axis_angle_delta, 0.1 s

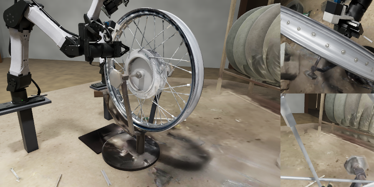R 337 114 513, 8 100 -1, 99 -8 13, 0. L 196 179 684, 72 -41 -56, -69 -46 -55, 92. Camera 947 -460 593, -64 70 -33, 73 68 3

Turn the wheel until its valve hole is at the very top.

right position: -1.4 -0.3 -0.7; rotation: -0.17 -0.98 0.13 3.8
left position: 0.0 0.0 0.0
